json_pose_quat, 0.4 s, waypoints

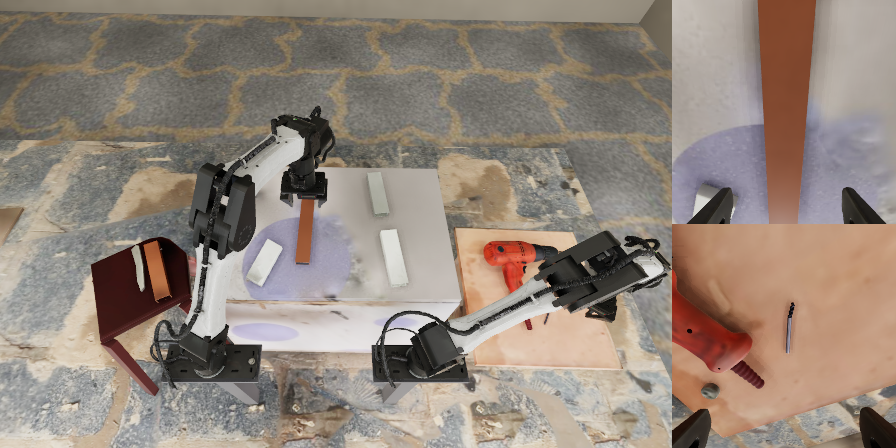R 160 -658 103, 3 7 -100, -53 -85 -8, 93. L 379 36 237, 1 -1 -100, -2 -100 1, 67. Camera -186 -30 1007, 55 -1 -84, 0 -100 2
{"right": {"position": [0.160, -0.658, 0.103], "rotation": [0.037, -0.961, 0.275, -0.007], "gripper": 0.093}, "left": {"position": [0.379, 0.036, 0.237], "rotation": [0.003, 1.000, -0.011, 0.005], "gripper": 0.067}}

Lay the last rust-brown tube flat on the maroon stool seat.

{"right": {"rotation": [0.037, -0.961, 0.275, -0.008], "gripper": 0.094}, "left": {"position": [0.373, 0.039, 0.189], "rotation": [-0.003, 1.000, -0.012, -0.006]}}
